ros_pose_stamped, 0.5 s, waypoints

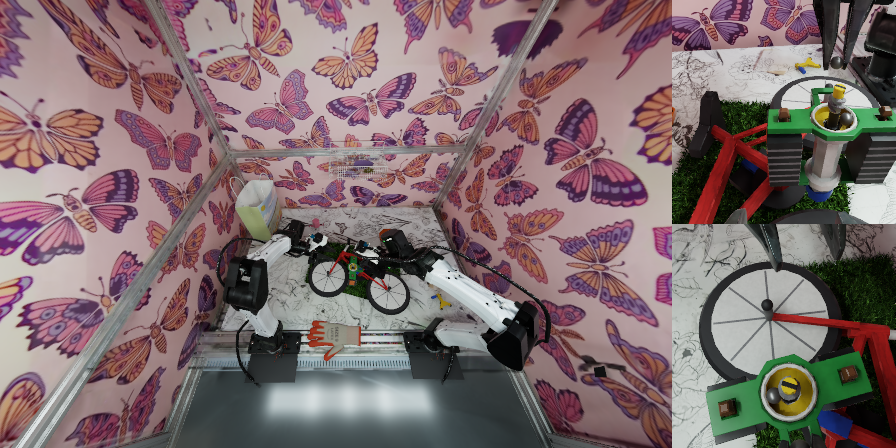R 228 -43 220, 25 67 -70, 94 -35 0, 9. L 285 79 199, -14 -96 -25, -99 15 0, 41. Camera -116 49 883, 64 1 -77, 0 -100 -2
right_pose: {position: {x: 0.2279, y: -0.0428, z: 0.2199}, orientation: {x: -0.756, y: -0.527, z: -0.318, w: 0.222}}
right_gripper: {position: 0.0088}
left_pose: {position: {x: 0.2853, y: 0.0790, z: 0.1991}, orientation: {x: 0.515, y: -0.598, z: 0.401, w: 0.465}}
left_gripper: {position: 0.0407}

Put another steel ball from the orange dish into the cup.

right_pose: {position: {x: 0.2321, y: -0.0347, z: 0.2150}, orientation: {x: -0.753, y: -0.527, z: -0.325, w: 0.223}}
right_gripper: {position: 0.0049}
left_pose: {position: {x: 0.2855, y: 0.0790, z: 0.1989}, orientation: {x: 0.515, y: -0.597, z: 0.401, w: 0.466}}
left_gripper: {position: 0.0399}
